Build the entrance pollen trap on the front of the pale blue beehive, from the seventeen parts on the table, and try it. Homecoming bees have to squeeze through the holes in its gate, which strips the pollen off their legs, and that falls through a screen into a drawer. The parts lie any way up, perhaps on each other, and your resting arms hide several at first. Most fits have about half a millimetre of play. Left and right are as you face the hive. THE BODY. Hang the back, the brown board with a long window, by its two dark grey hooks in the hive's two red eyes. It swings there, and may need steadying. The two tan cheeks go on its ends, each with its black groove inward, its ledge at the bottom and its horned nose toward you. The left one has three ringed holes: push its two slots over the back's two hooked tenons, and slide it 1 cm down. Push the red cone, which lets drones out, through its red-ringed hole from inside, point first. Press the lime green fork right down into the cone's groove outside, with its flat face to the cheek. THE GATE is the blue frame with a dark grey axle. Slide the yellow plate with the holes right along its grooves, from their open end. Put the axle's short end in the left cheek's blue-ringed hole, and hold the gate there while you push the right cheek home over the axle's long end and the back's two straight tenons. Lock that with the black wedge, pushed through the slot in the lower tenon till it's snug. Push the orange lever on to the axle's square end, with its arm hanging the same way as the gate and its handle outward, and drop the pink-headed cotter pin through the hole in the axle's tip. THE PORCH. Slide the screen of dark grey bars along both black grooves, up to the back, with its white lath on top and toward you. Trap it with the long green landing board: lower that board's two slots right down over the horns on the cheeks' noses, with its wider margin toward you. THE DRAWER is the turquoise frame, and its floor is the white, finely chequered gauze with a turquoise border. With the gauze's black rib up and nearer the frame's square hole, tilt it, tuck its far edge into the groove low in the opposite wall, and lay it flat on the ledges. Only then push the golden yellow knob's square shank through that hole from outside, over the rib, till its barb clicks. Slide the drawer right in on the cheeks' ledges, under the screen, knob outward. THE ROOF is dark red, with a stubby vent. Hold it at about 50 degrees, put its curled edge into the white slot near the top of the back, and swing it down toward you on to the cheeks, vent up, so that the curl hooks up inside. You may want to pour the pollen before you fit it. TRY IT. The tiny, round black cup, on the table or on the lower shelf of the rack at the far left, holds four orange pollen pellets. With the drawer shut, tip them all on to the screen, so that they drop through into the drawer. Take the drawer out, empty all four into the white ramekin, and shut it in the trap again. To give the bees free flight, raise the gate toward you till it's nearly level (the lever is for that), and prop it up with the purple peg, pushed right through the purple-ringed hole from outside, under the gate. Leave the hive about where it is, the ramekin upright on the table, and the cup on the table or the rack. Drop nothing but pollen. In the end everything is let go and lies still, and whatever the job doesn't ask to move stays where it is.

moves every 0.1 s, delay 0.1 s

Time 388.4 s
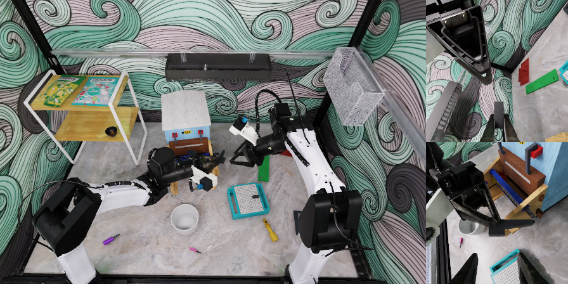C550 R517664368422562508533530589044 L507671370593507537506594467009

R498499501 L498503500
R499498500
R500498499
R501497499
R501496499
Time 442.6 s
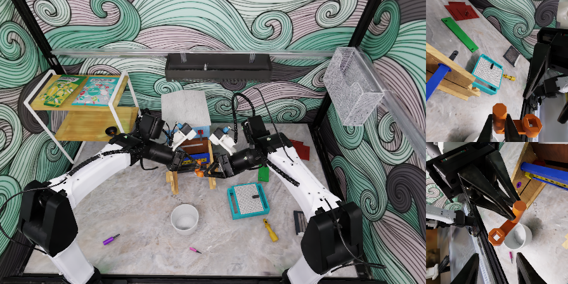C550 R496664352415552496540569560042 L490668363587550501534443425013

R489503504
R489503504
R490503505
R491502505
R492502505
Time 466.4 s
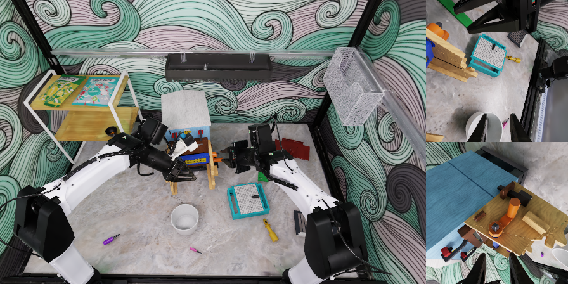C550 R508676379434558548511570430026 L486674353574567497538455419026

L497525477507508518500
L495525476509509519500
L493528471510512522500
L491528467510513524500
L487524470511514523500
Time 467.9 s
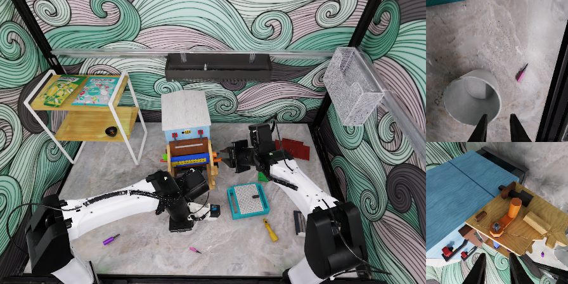C550 R508675379434558548511571430026 L480698325511599505501505400026

L480500493508509512500
L483501495506507509500
L486502498505504507500
L487503499503503505500
L491500500503502504500
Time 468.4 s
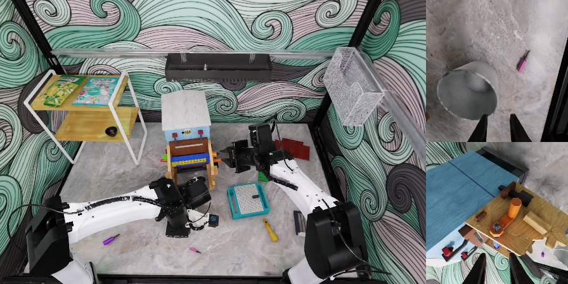C550 R508675379434558548511571430026 L477701323504600509494509401026

L493501500503502502500
L494502501503501502500
L494501500502501502500
L495498500
L496497500
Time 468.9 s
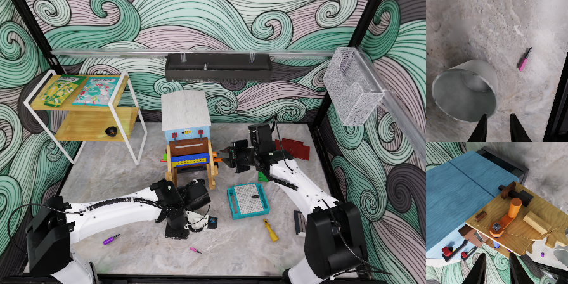C550 R508675379434558548511571430026 L477702323503600509494510401026

L495497500
L495497500
L495497499
L496497499
L496498498
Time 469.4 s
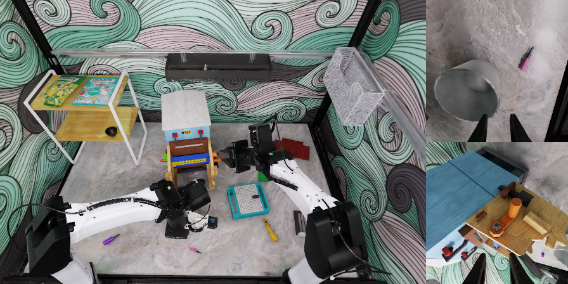C550 R508675379434558548511571430026 L477702324503599511493511401026

L496499498
L497500498
hold
hold
hold
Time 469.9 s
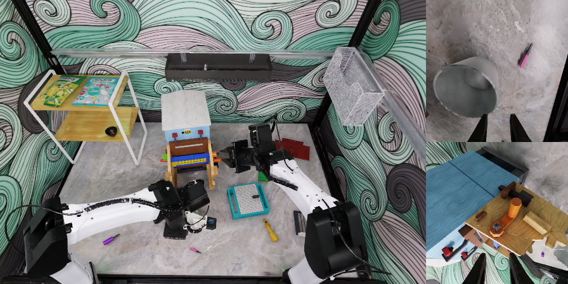C550 R508675379434558548511571430026 L476702323502599511492511401026

hold
L500505501
L500510502500501500500
L501516504501502500500
L504518506
L505518507
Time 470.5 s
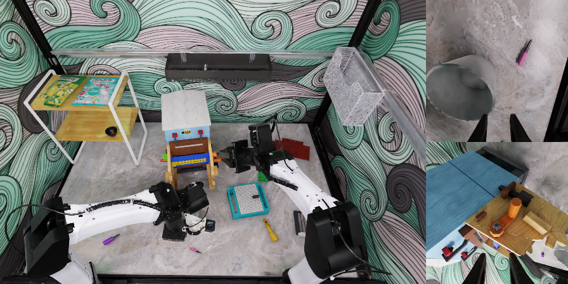C550 R508675379434558548511571430026 L474705323500599510491510401026

L506515507
L506514507
L506514507
L505515506501501500500
L503515506
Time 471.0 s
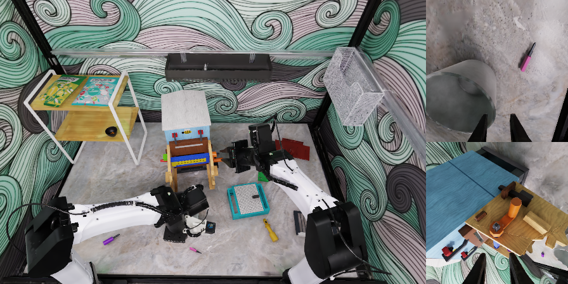C550 R508675379434558548511571430026 L475708323502599512490512401026

L503515506
L503514506
L503512505
L503509505
L503507505
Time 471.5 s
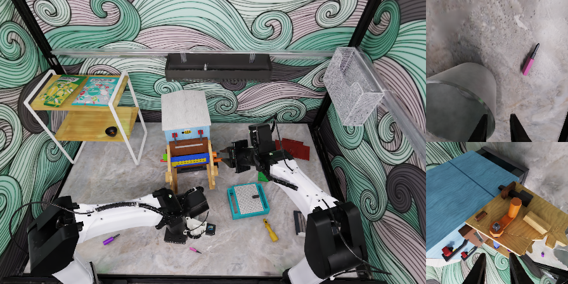C550 R508675379434558548511571430026 L475711324502599512489512401026

L503507505
L502507505
L502507504
L502505504
L501502503
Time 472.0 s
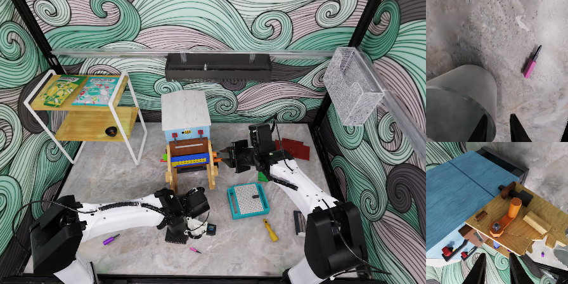C550 R508675379434558548511571430026 L476713324502599512488512401026

L500500503
L501500502
L501500501
L501500500
L500499500500500500474
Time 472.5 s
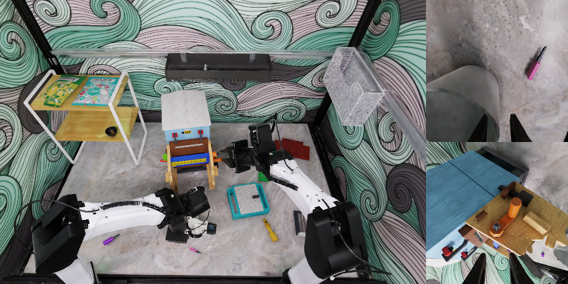C550 R508675379434558548511571430026 L476713325502599512489512401026

L500499500500500500474
L500499499499500500490
L500499499499500500494
L500499499499500500493
L500499500500500500493
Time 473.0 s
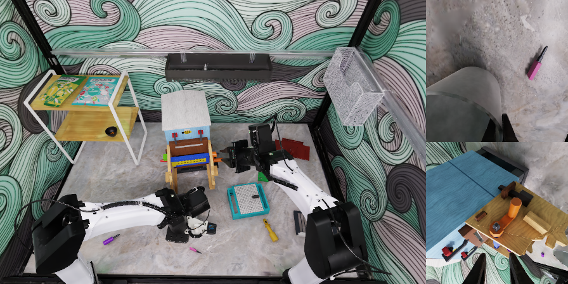C550 R508675379434558548511571430026 L476713325501599512489513401007

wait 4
L500494500
L501490500
L502479501
L503470502
L503470502
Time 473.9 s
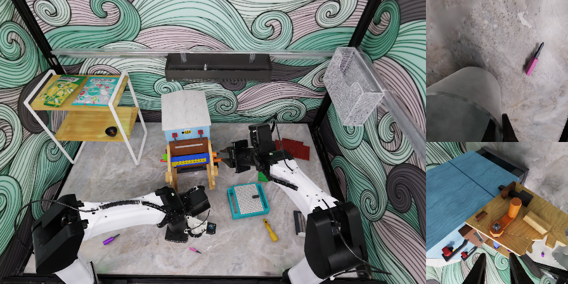C550 R508675379434558548511571430026 L475710325500599511489511401007

L500473500
L498481499
L498485499
L500488500
L502488501502500497493
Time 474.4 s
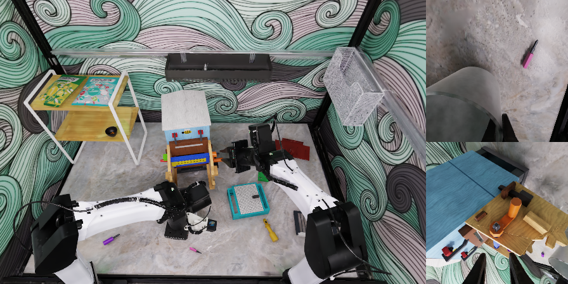C550 R508675379434558548511571430026 L475706324498599510489510401007

L504488502502500496493
L504488502502500496493
L504490502502500496493
L502493502
L501498501
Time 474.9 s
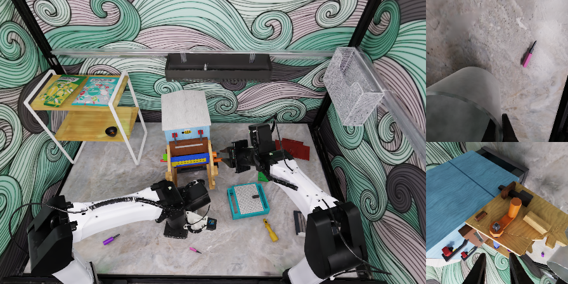C550 R508675379434558548511571430026 L475703325501599512489512401007

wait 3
L493502501500496502493
L485502501499493504493
L470503500497487507493
L457504498496482510493
L449505496495479511493
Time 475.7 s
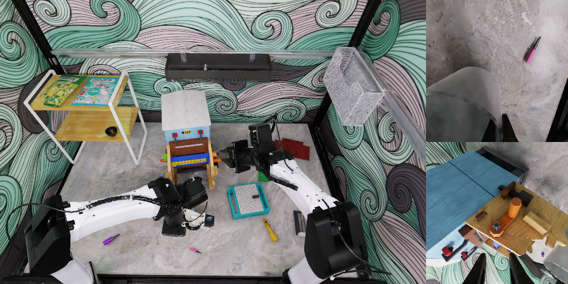C550 R508675379434558548511571430026 L471702326498599510497510401007

L446506495495478512493
L449507502497477508493
L453508510499476504493
L458508515501477500493
L464508517503479497493
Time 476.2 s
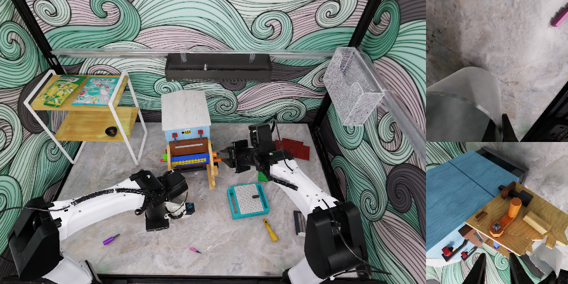C550 R508675379434558548511571430026 L452703331492600505528507404007

L470509516504482496493
L475509514503484496493
L485508508502489497493
L490513505501491498493
L493517502501493498493
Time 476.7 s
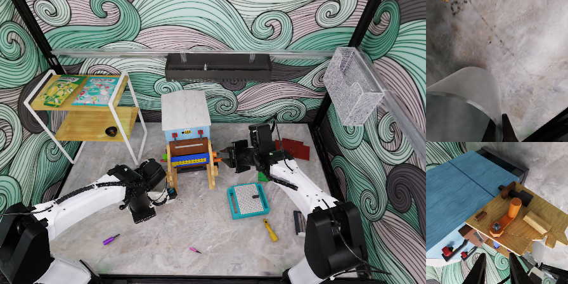C550 R508675379434558548511571430026 L444704336495599509543510410007

L493518501500494498493
L495517500500495499493
L498515500501497499493
L499515499
L499515498
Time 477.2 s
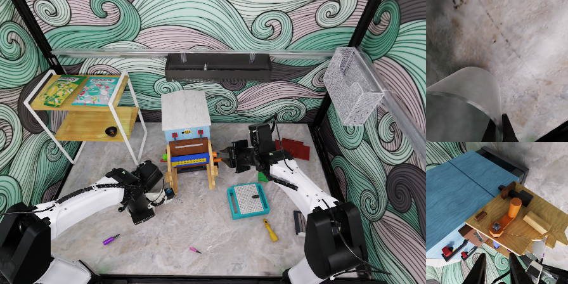C550 R508675379434558548511571430026 L442709337496599510547510412007

L499513498
L499512499
L499513498
L498512497
L498511496498498501493
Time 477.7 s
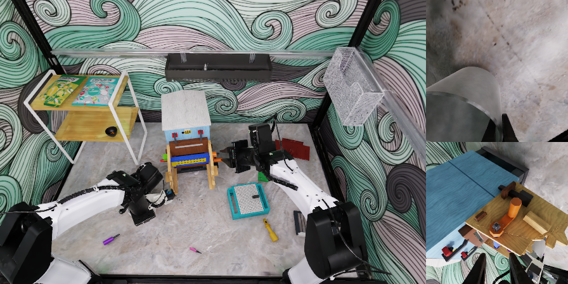C550 R508675379434558548511571430026 L443710338497599511547511412007

L498510496498498501493
L498510496498498501493
L497510496498498502493
L497510496498498502493
L497508496498498502493
L499506497
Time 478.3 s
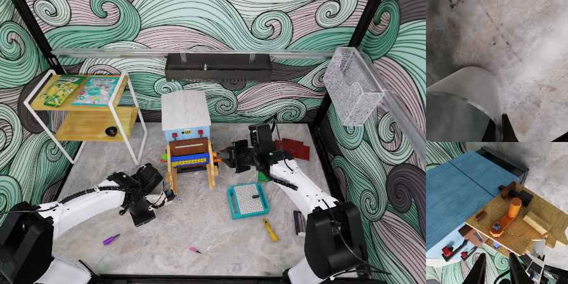C550 R508675379434558548511571430026 L442712337497599510548510413007

L500503499
hold
hold
hold
L500500500499500500515
L499500500499500500515
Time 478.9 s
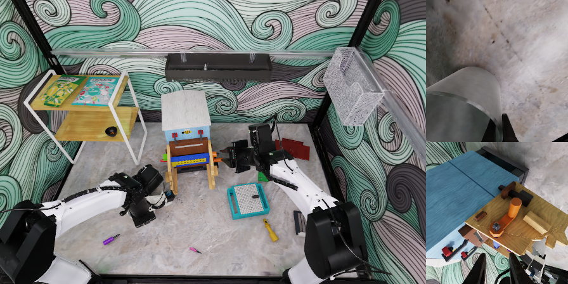C550 R508675379434558548511571430026 L442713337496599509549510413008

L500500499499500500512
L500500499
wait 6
L500496500
L500492499
L501481499
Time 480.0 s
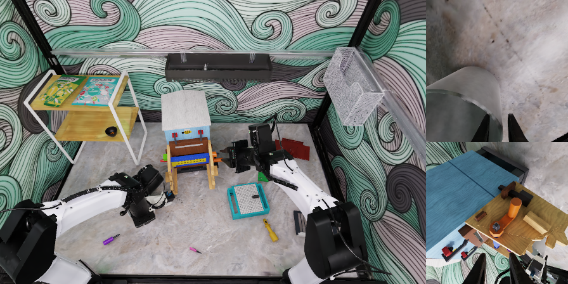C550 R508675379434558548511571430026 L442712337496600509549510413021

L501472497
L501469496
L499469494
L498479493
L498488493
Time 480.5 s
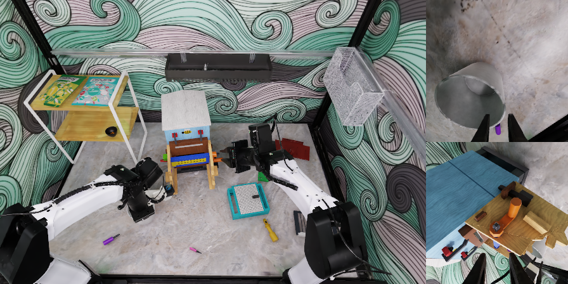C550 R508675379434558548511571430026 L443703337496600509549510413021

L498494494
L499496495
L501495497
L501496498
L500497500
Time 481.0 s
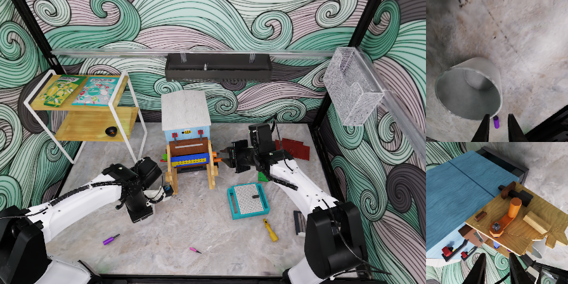C550 R508675379434558548511571430026 L442702336496600508549509413021

L500499501
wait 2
R499501495500498498500 L502494503502499497500
R498502489500495496500 L504489506503498493500
R496504479500491492500 L507477511506496486500
R496504471501487488500 L510468515507495481500
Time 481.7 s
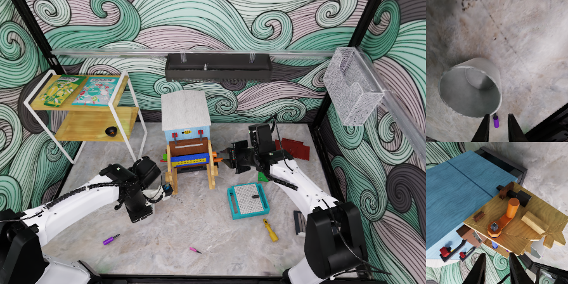C550 R508677378435560546514570430026 L443699336500599511551509414021

R494503463502484486500 L511460517509495477500
R495499459504482484500 L513457516509497476500
R499496471505487488500 L511470510506499482500
R499500474504487487500 L511469509507501483500
R497505476504486486500 L510467509508501482500
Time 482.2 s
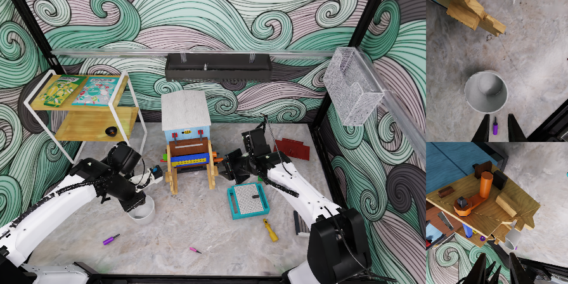C550 R505679366436569534537566435026 L445685341521595522560505420021

R496505480504488488500 L509470509508501484500
R495505481505486488500 L508462510511502483500
R495506482505486487500 L509459509512503482500
R496505484504487488500 L508463510511503484500
R495506483504486487500 L507458508513503484500
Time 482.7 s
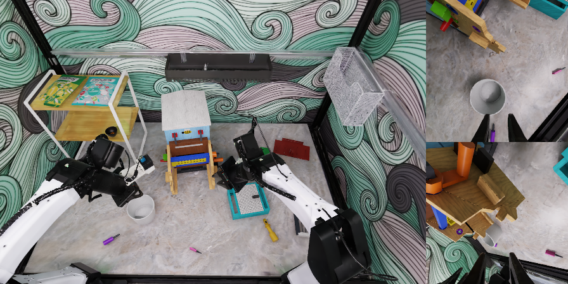C550 R502684358440576524556562445026 L444672343537587533563502423021

R496509484504486486500 L508455507514504484500
R497511485503487487500 L507458506514504485500
R498512484502486487500 L506454504515505485500
R499512484502486487500 L505452502516505485500
R499509485503487488500 L505455503516505486500
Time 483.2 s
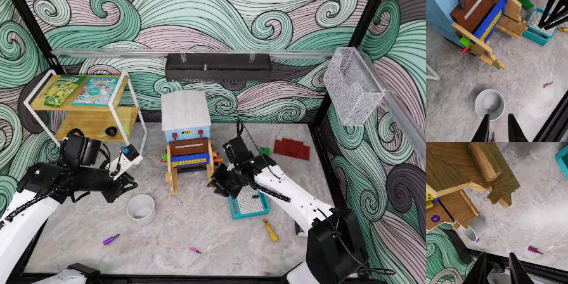C550 R499687351446583517572555458026 L444658343549575544565502424021

R499510482503485487500 L505457501516506487500
R500511481503483486500 L506460501515506489500
R500513479502481484500 L506470504512506492500
R501513478502480484500 L507478506510506494500
R503513477502480484500 L507486507508505496500
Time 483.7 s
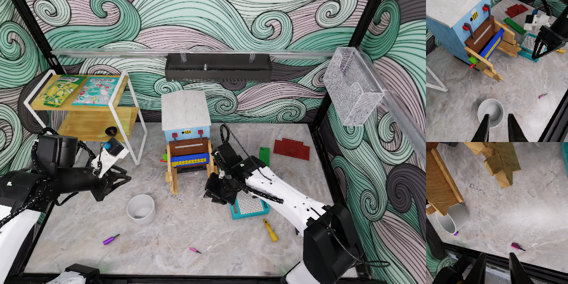C550 R497691344455589509586546476026 L443648341557565550564503423021

R505512476503480484500 L506489508507504497500
R507511476502479484500 L506489508507504498500
R507510477502478483500 L506489508507504498500
R508510477502477483500 L505491508506503498500
R509510477502477483500 L503492506505502498500
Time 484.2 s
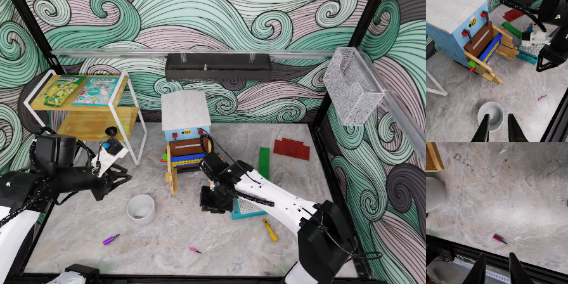C550 R496695335467595501595533502026 L444646341559562551562505422021

R507509479501476484500 L502495505503501499500
R504508483501476484500 L500498503
R499508487500475484500
R496508488500474485500
R495509488499474485500
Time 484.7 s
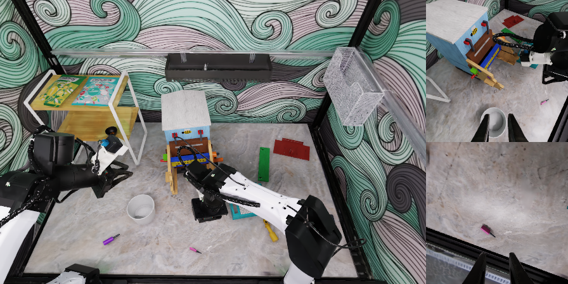C550 R492699328482598494592518534026 L445645342561560552561507421021

R495509488499474485500
R495509487498474485500
R496509486498474485500
R498510485498474485500
R499510485498474484500
